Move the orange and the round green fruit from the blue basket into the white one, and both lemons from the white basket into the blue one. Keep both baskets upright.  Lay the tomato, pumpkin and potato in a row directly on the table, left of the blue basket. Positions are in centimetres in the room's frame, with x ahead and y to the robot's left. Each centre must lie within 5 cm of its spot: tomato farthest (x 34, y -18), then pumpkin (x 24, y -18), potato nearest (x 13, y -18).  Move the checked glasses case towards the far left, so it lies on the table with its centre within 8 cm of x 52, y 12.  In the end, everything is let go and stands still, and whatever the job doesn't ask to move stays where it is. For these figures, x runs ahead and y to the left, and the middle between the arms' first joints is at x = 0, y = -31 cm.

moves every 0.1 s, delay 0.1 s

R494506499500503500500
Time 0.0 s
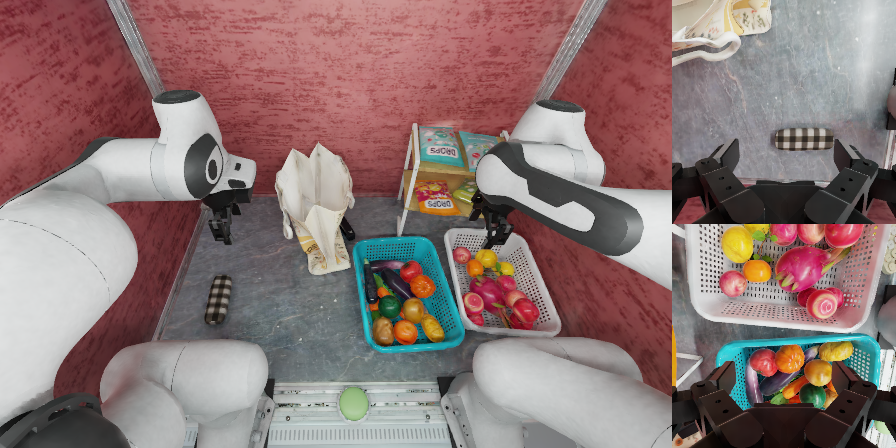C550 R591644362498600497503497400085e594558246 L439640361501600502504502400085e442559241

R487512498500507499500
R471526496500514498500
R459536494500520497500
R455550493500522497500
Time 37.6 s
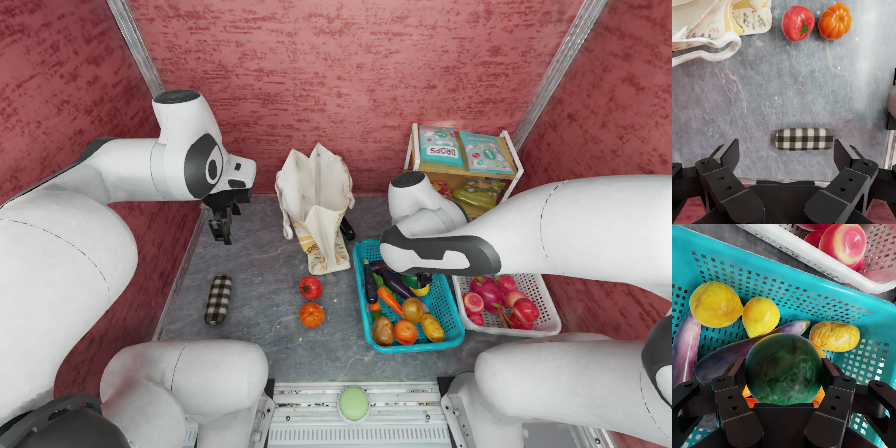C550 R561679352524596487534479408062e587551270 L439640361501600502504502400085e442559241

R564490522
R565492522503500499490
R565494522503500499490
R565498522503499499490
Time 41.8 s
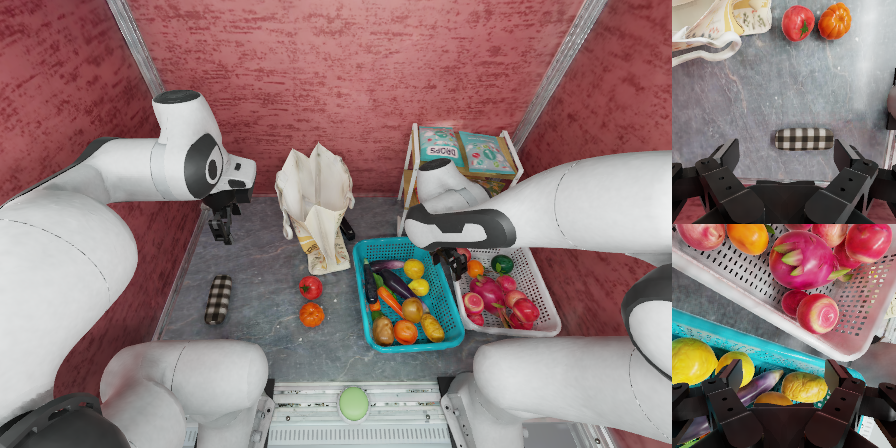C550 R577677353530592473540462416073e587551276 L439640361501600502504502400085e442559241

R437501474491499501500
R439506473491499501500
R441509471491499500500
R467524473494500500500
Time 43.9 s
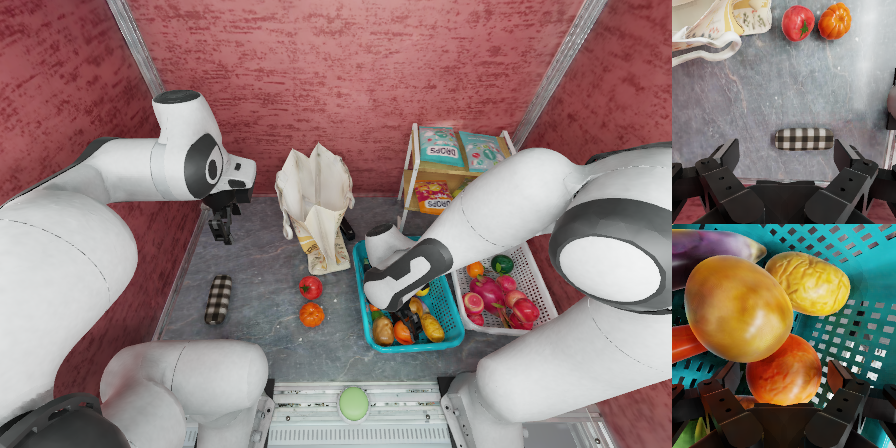C550 R553708323530586458543449426078e579554300 L439640361501600502504502400085e442559241

hold
hold
R501500500500500500460
R501500500500500500460
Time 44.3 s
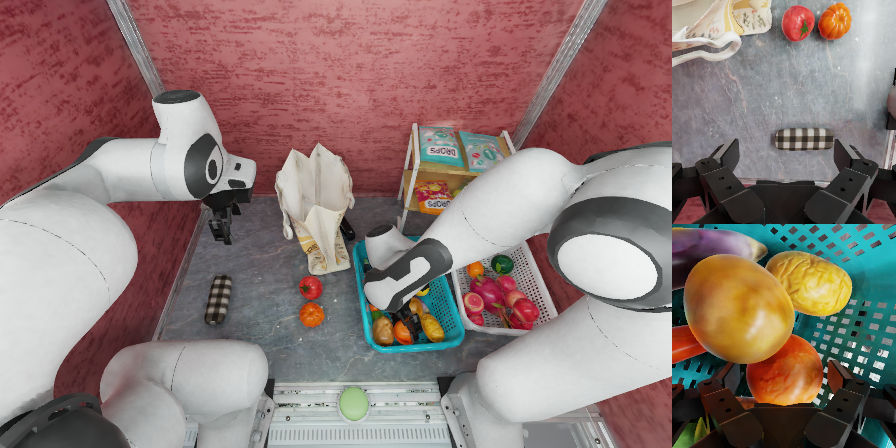C550 R553708323530586458543449425076e579554301 L439640361501600502504502400085e442559241

R501500500500500500460
R501500500500500500460
R501496499500500500460
R500492499500500500460
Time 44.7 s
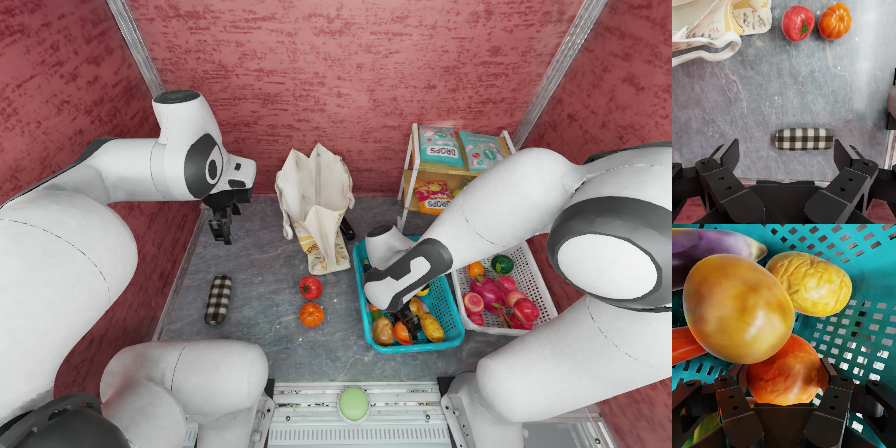C550 R553708323530586458543449425060e579554300 L439640361501600502504502400085e442559241

R500483497500500500460
R499478496
R501466495500499501490
R503457496500498502490
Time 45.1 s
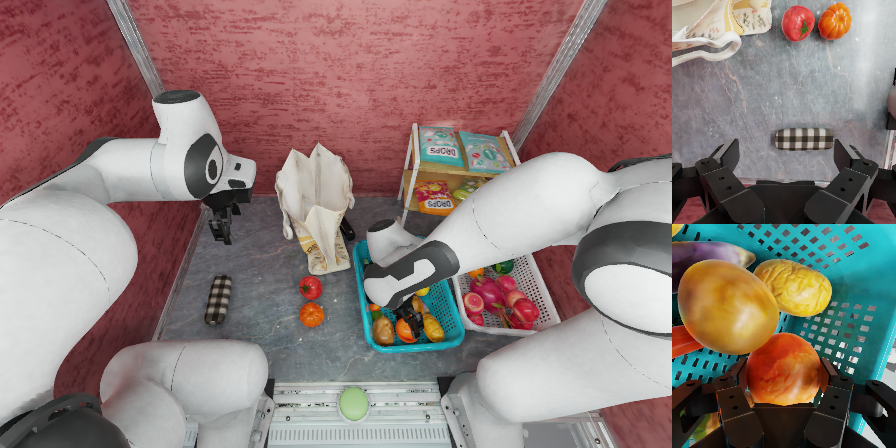C550 R554701322530586459543449425060e581552290 L439640361501600502504502400085e442559241

R516451508501491508490
R528452519503486512490
R539468529504483515490
R542481533505480515490
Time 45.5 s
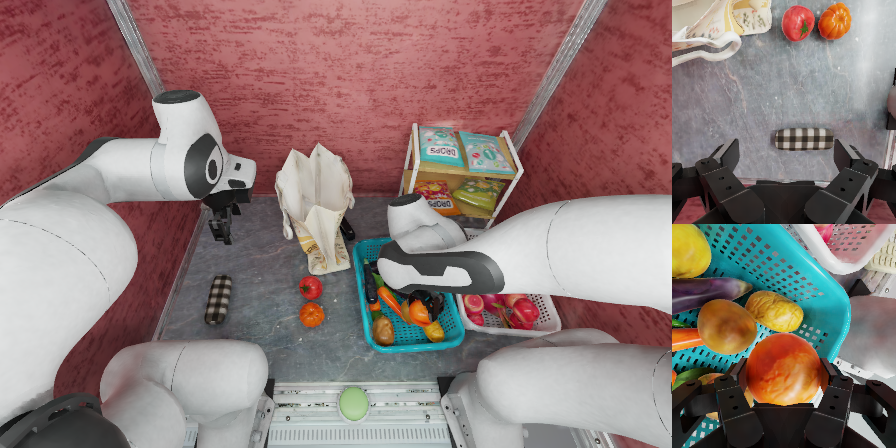C550 R561682329525591466560458432060e589552265 L439640361501600502504502400085e442559241

R543491538506479515490
R544490540507477514490
R543491540508477513490
R543493539508477512490
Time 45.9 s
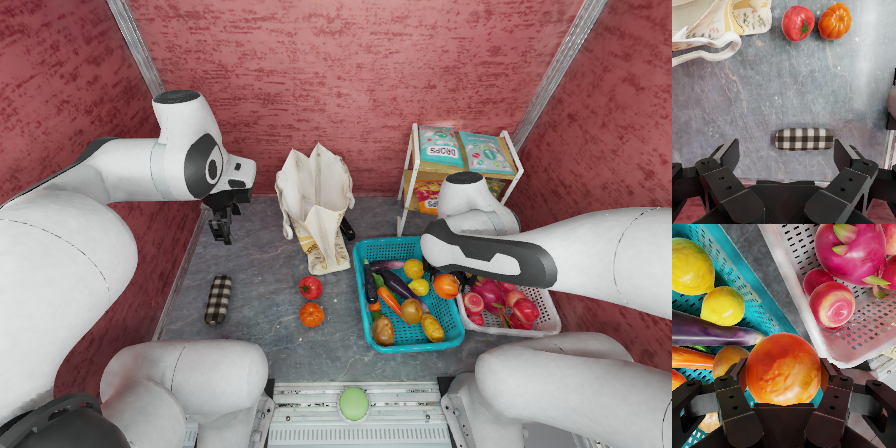C550 R579676345513597481586479454060e595554256 L439640361501600502504502400085e442559241

R543497539509477511490
R542499539509477510490
R539502539510478509490
R539503538510479508490
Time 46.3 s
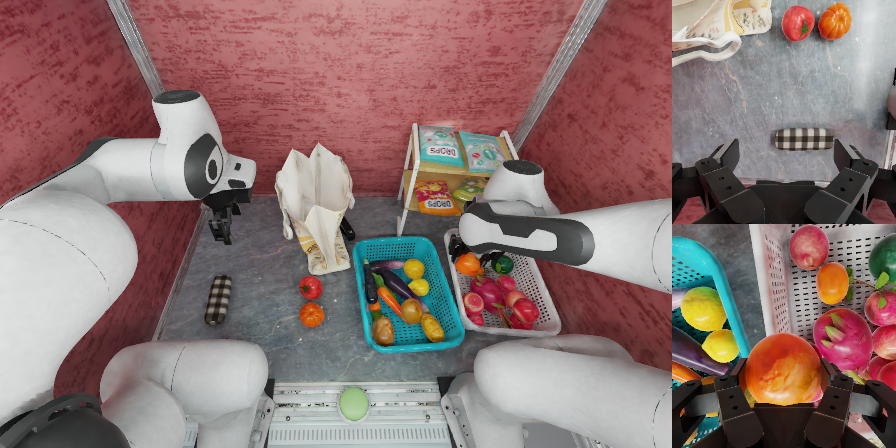C550 R597675362501600497599498486060e599553260 L439640361501600502504502400085e442559241

R537506536510480506490
R534508534510481506490
R529513531509483505490
R528517528509485504490
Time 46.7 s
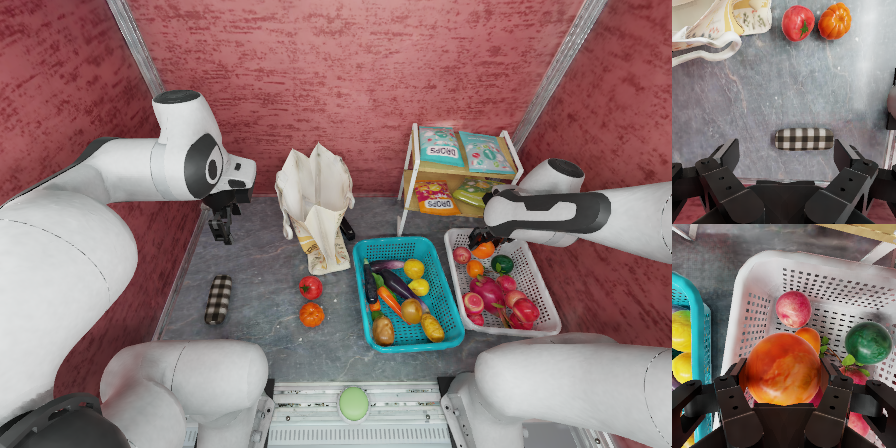C550 R612677377492599511599507516060e604552272 L439640361501600502504502400085e442559241

R523522523507488503490
R520526519506490503490
R515527514504493502490
R512527512504495501490
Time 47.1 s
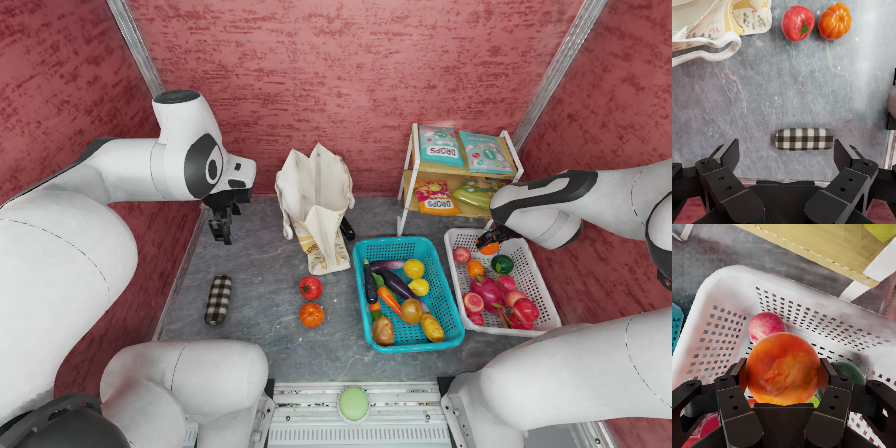C550 R622687385485597518594508533060e604552289 L439640361501600502504502400085e442559241

R508527508503497500490
R506526506
R504522504501499500490
R502519503
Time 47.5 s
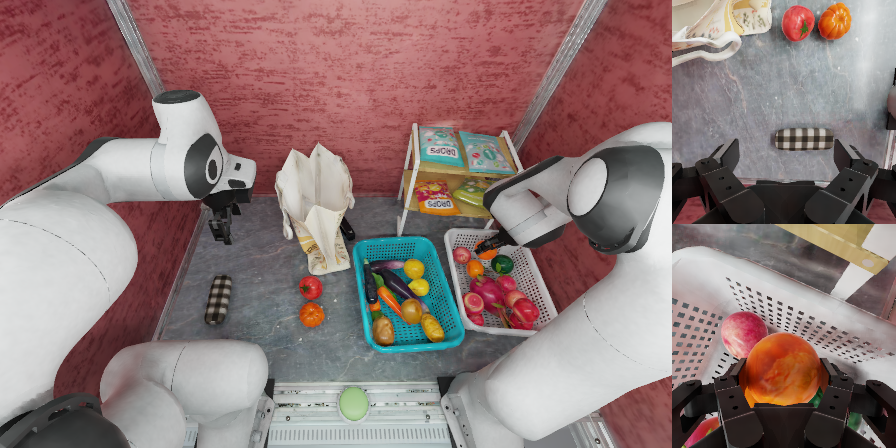C550 R626698388484597520593507537060e596555306 L439640361501600502504502400085e442559241

R502514502
R502512502
R500509503
R500508502
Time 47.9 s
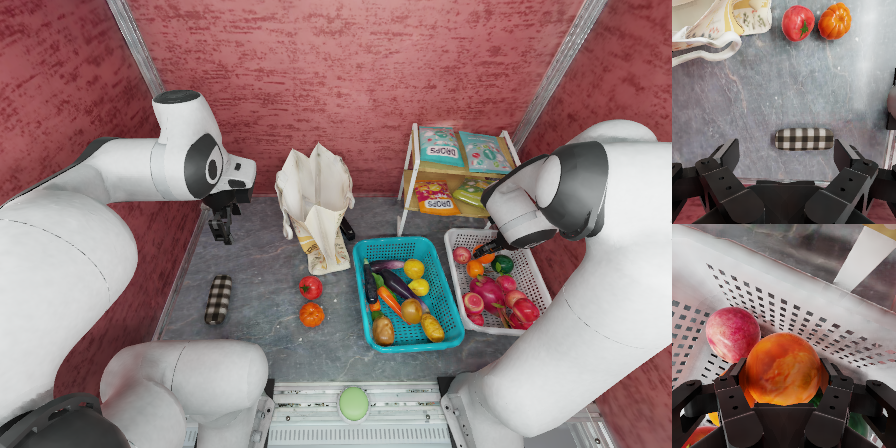C550 R627703388484597521592507537060e592558314 L439640361501600502504502400085e442559241

R500504501
hold
hold
hold
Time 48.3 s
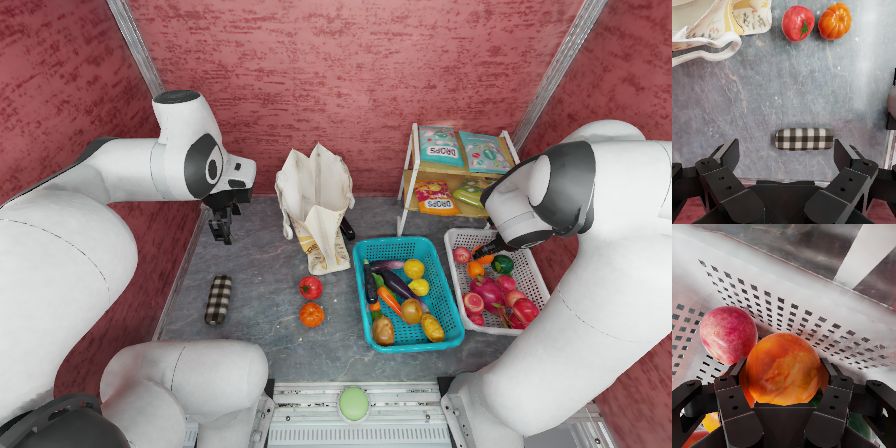C550 R627705388484597521592507537060e591559316 L439640361501600502504502400085e442559241

hold
hold
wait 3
R500500500500500500514
R500500500500500500512
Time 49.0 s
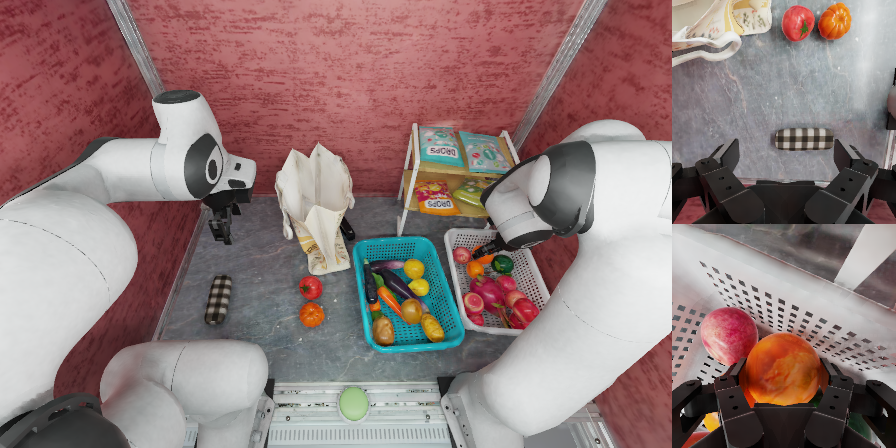C550 R627705388484596521592507537060e591559316 L439640361501600502504502400085e442559241

R500497499500500500512
R501494498500500500507
R502488496
R503485495
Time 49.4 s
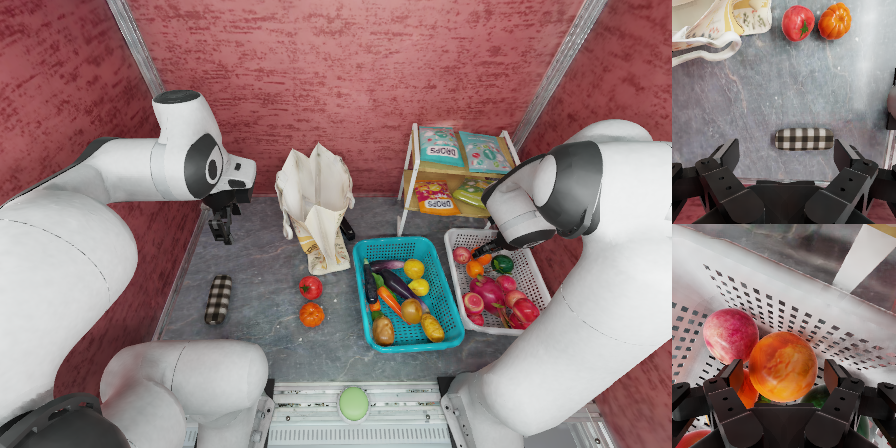C550 R627703388483596521592508538072e593558314 L439640361501600502504502400085e442559241

R502479494
R502476492
R494476487497502502500
R486478484495503503500
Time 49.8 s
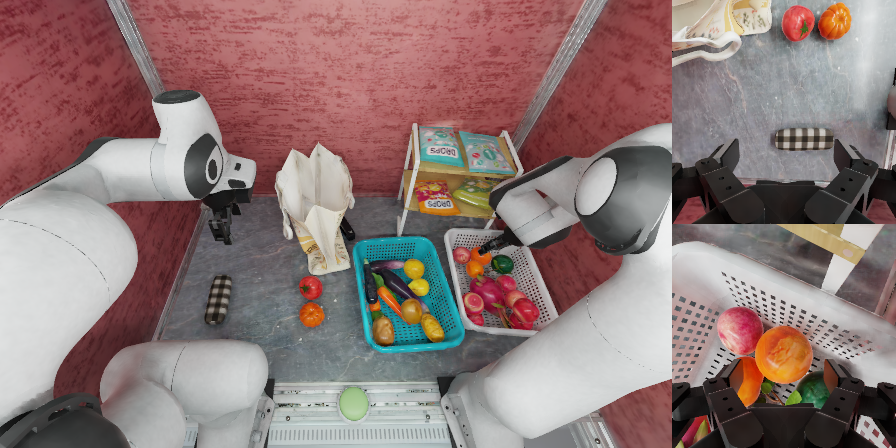C550 R627694386483596521593508537072e599554301 L439640361501600502504502400085e442559241

R469481477490505504500
R458481473488507505500
R447481467485508506500
R445480465484509507500
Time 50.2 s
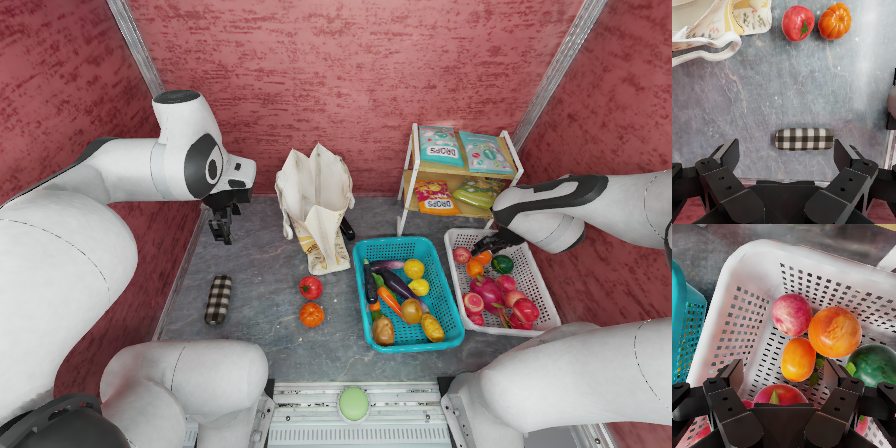C550 R613686376476597508594521527072e608552282 L439640361501600502504502400085e442559241

R442482463483509506500
R442484464483509506500
R442489463482509505500
R440491464482510505500
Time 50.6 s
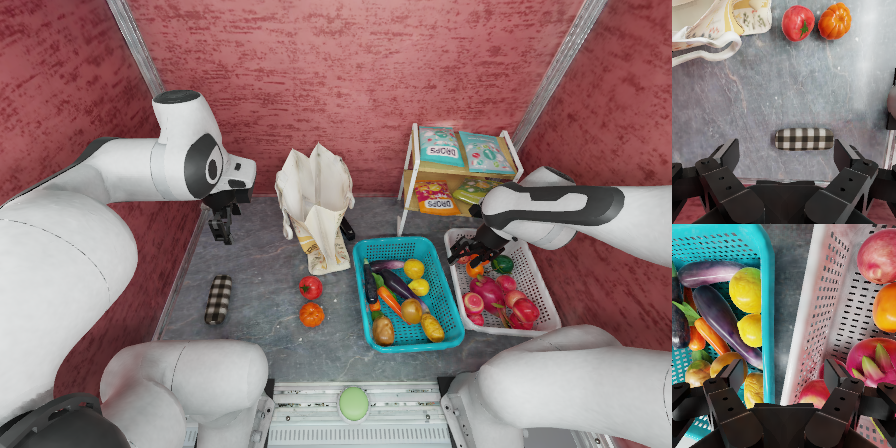C550 R589679360467594488594534507072e609553268 L439640361501600502504502400085e442559241

R439496465482509504500
R439501464482509505500
R442511465484508504500
R444520465486506502500
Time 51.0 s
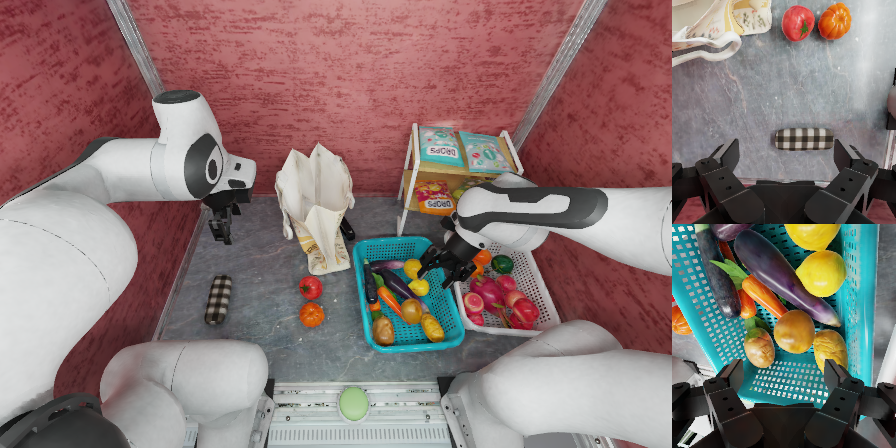C550 R564677343458585468591539484072e608553268 L439640361501600502504502400085e442559241

R455531471491504500500
R467536479496502500500
R482529488
R489519492
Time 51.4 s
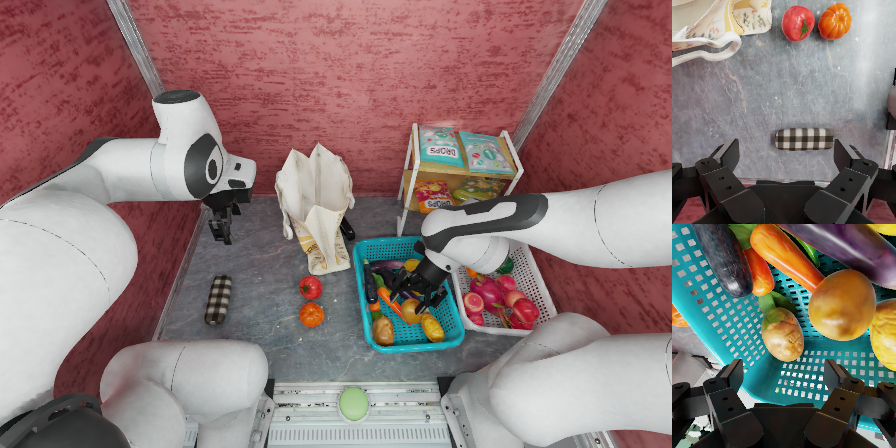C550 R547689332456580461589538476072e604551278 L439640361501600502504502400085e442559241

R495507498
R499503499
hold
hold
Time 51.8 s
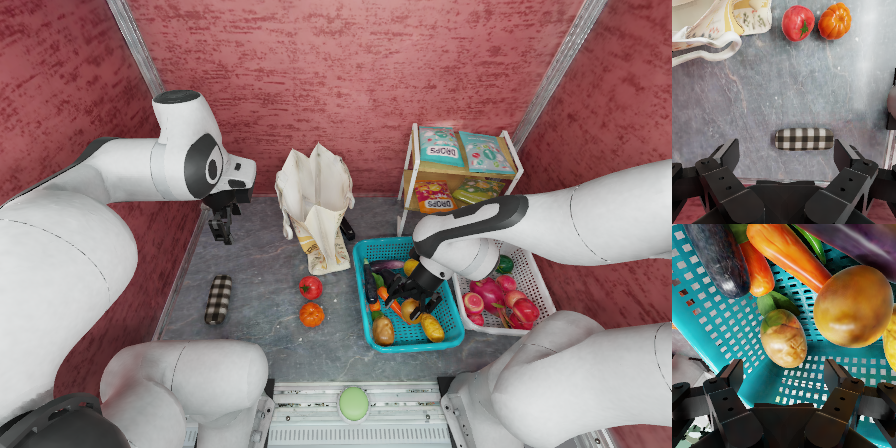C550 R545692330455580461589538475072e600551283 L439640361501600502504502400085e442559241

hold
R498507497
R495513494
R489525489
R484531487
R485529488
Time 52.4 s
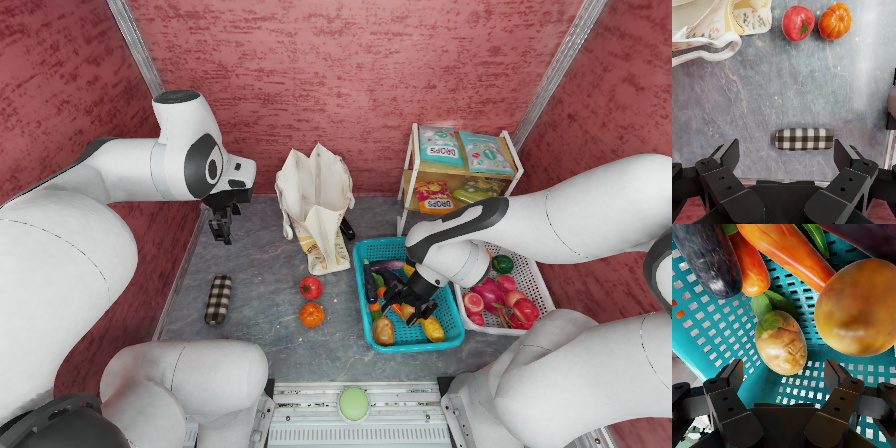C550 R542699327455580461589538475072e595551288 L439640361501600502504502400085e442559241

R487521493
R491512497
R494509496
R496507496
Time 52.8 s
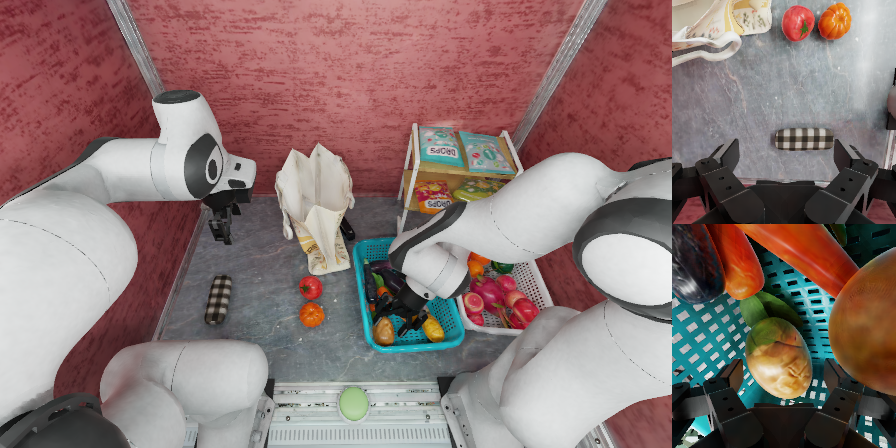C550 R538707323455580461589538475072e584553296 L439640361501600502504502400085e442559241

R496506498
R498504499
R498502500
hold
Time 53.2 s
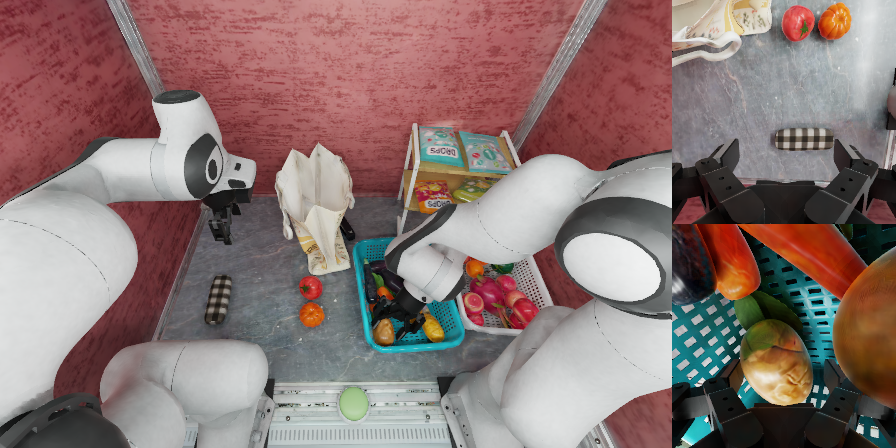C550 R537709322455580461589538475072e581553298 L439640361501600502504502400085e442559241

hold
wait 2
R500500500500500499460
R500500500500500499460
R500500499500500500460
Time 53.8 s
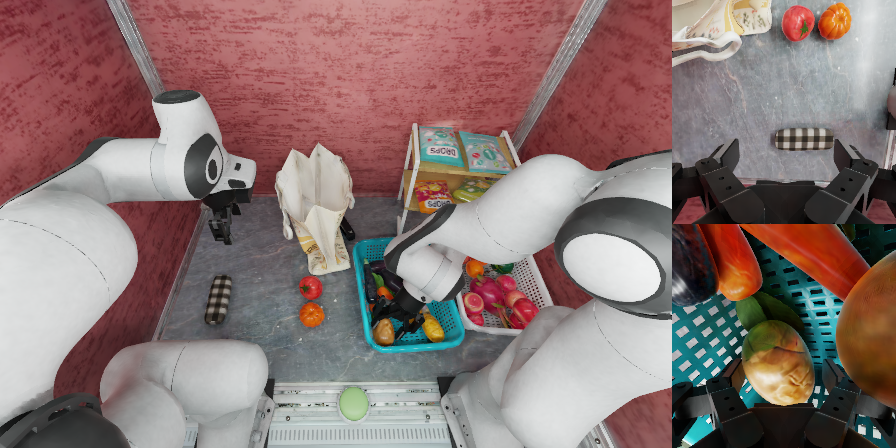C550 R537709323456581461589537475064e581553298 L439640361501600502504502400085e442559241

R500500500500500500460
R501497500500500500460
R502494501500500500460
R503488502500500500460
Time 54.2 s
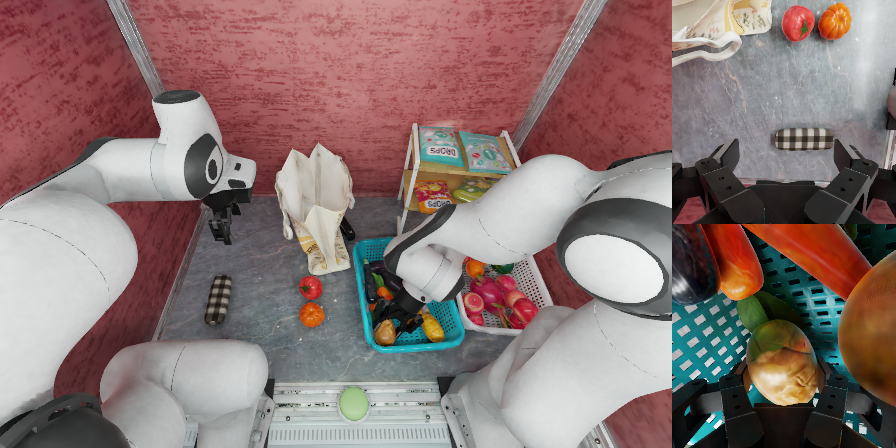C550 R537709323456581461590537475054e582553297 L439640361501600502504502400085e442559241

R504485503
R506477504498500499490
R507471505497499498490
R506455508498499498490
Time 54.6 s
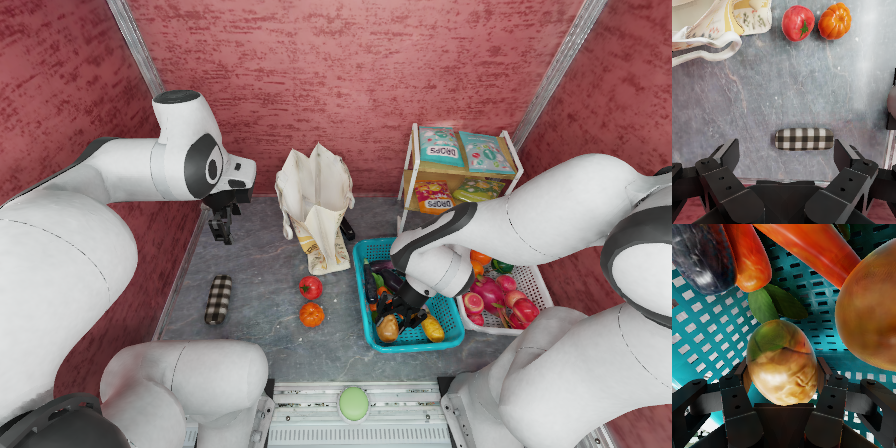C550 R538701324457581460590536475054e591552290 L439640361501600502504502400085e442559241

R504444509498499498490
R482449503
R460461496500500499490
R440485489
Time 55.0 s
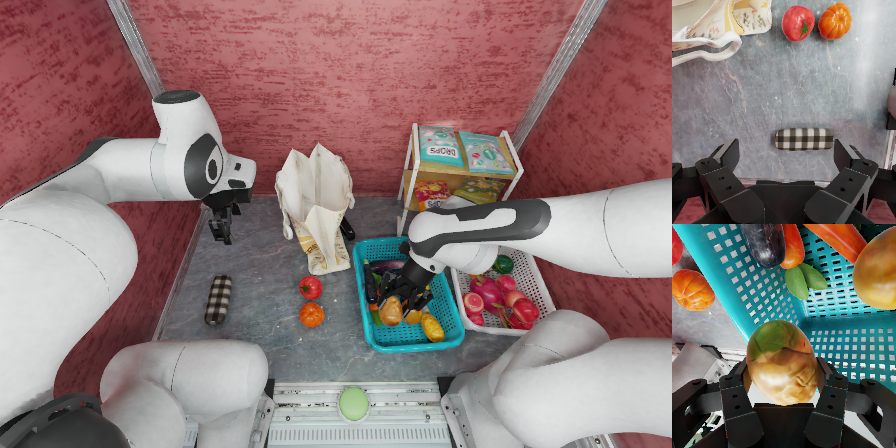C550 R534681326458580458591535475054e606552275 L439640361501600502504502400085e442559241

R436496487502501500490
R437506487
R436509487501501501490
R441521486
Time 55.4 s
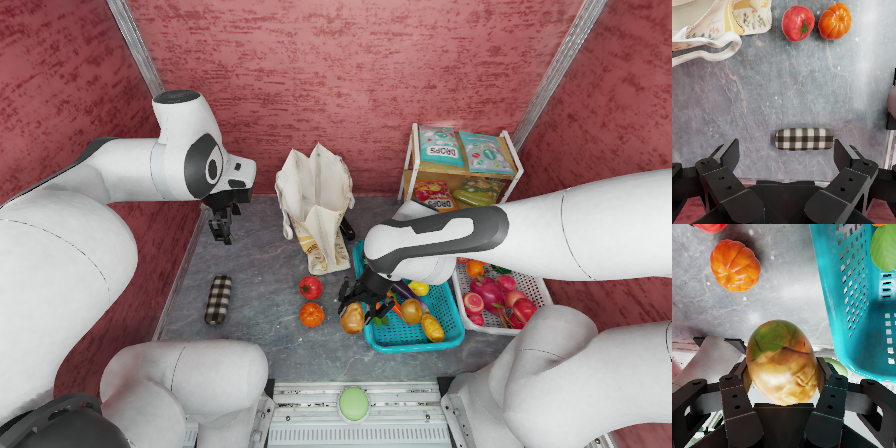C550 R508679320458581460591535476054e597551280 L439640361501600502504502400085e442559241

R447534486501501502490
R463546486
R472547489
R484539493
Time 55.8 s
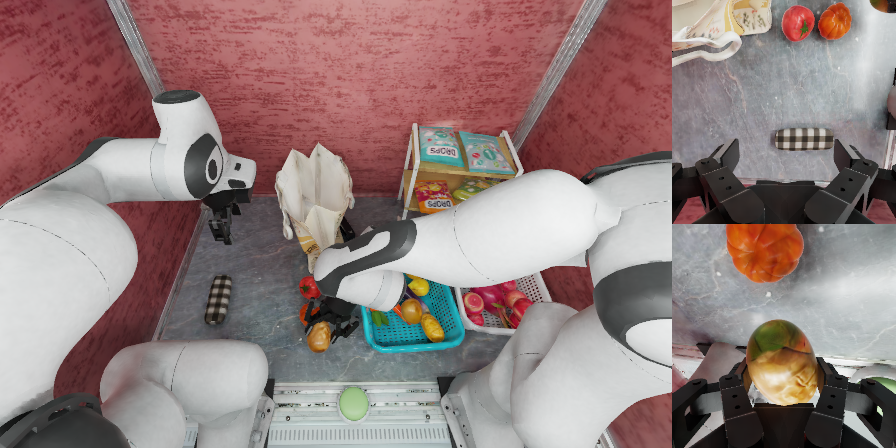C550 R490694312457581460590536476054e575553290 L439640361501600502504502400085e442559241

R489533495
R493522497
R495517497
R495511499
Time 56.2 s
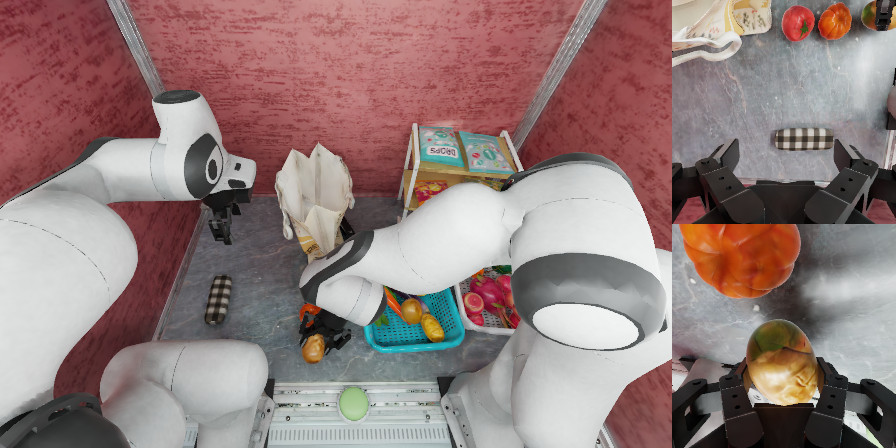C550 R486706310457581460590536475054e561559296 L439640361501600502504502400085e442559241

R496509499
R498505500
R499502500
hold
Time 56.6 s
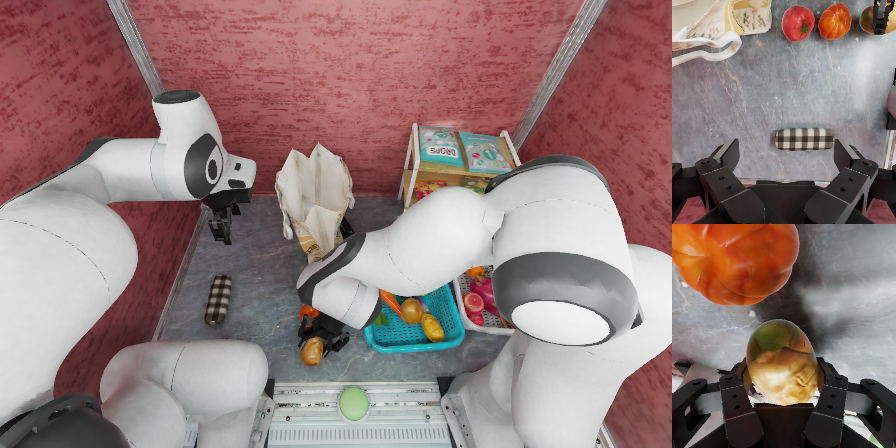C550 R485709310456581460590536475054e558560297 L439640361501600502504502400085e442559241

hold
R499500500501501501522 L498503499500504500500
R499500500500501501522 L495507499499508500500
R502497501500500500522 L489516497499516501500
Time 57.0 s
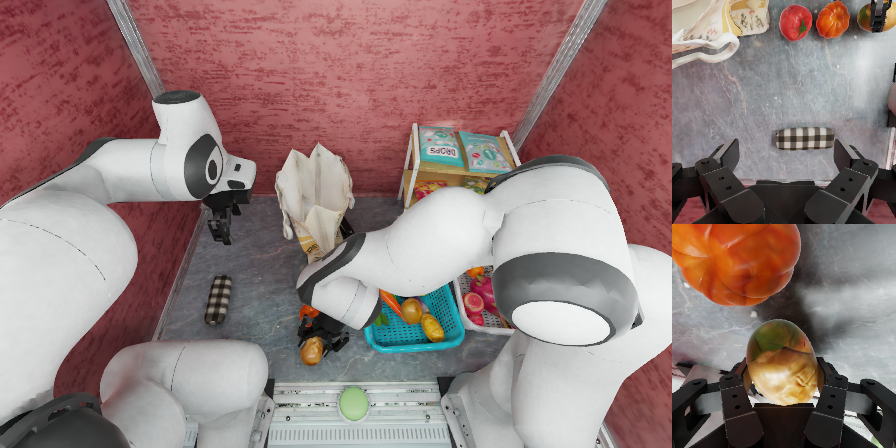C550 R485709310456581461589537475057e558560297 L438641360501600502499502400085e441559241

R503494503500500500516 L485522497498523501500
R506489505500500500507 L483527495498528501500
R509486505 L481528496498530501500
R513478509 L480529495498531500500
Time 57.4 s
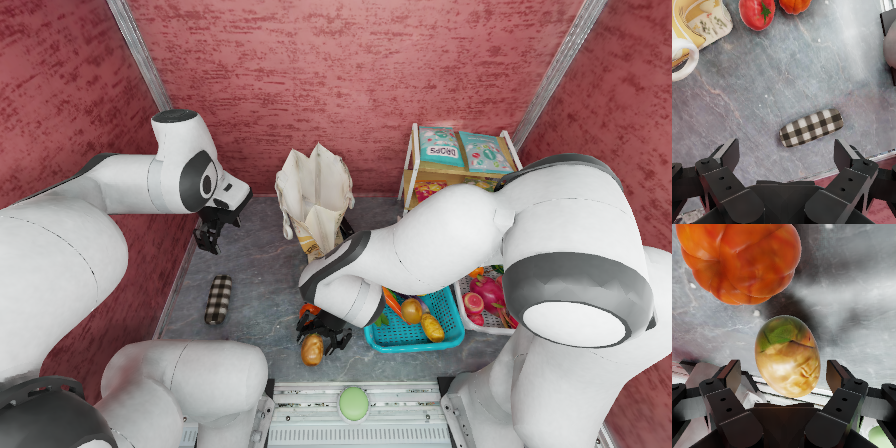C550 R486707311456581461589537475076e562558296 L432650358499600498463498407085e438559243

R515471512 L480529495497531500500
R515458511 L480528496497531500500
R513450508 L481528496497531500500
R508453503 L480530495496530499500
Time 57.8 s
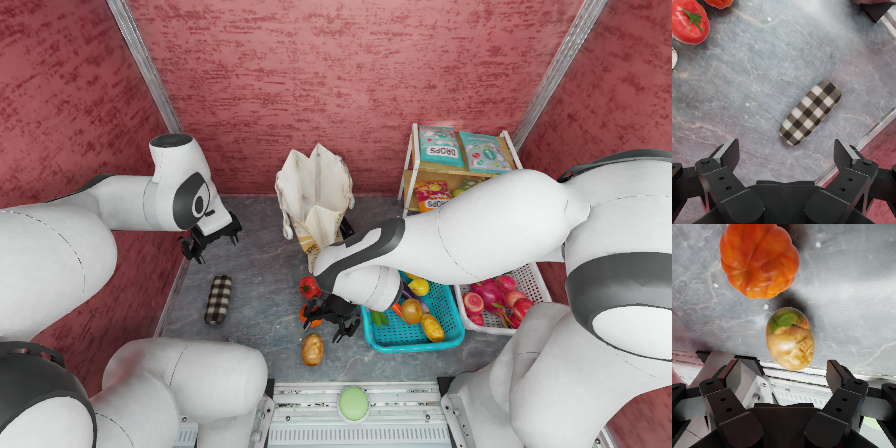C550 R491693316455581461589538475076e575554291 L424662355497600495425495435085e433557247

R504461500 L480530495496530499500
R502477499 L480537495497531499500
R501484500 L480545494497531499500
R502494500 L484551494498520499500
